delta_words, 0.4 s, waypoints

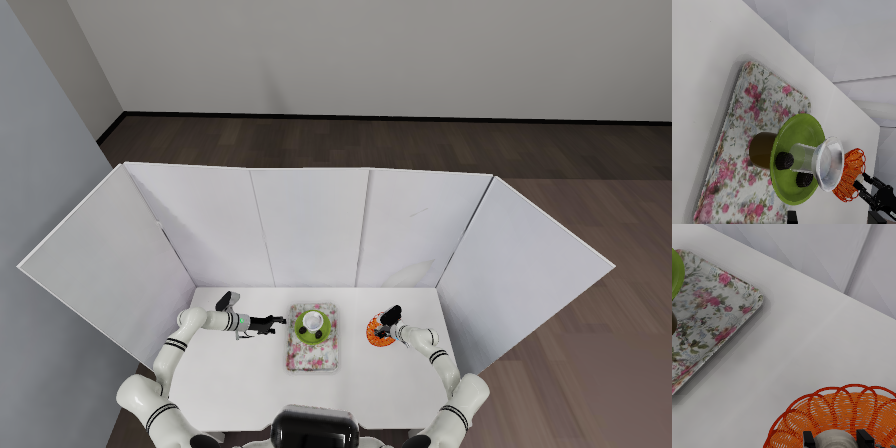R 225 1244 541, -30 84 46, 80 -4 60, 38. L -186 1093 479, 68 70 24, 65 -72 25, 60. Camera 1339, 2 74 67, 100 -3 0

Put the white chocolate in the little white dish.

R left 142 up 63 away 2 tipnear 3 ccw 6 tipright 5 close 11 L tipaway 0 open 1
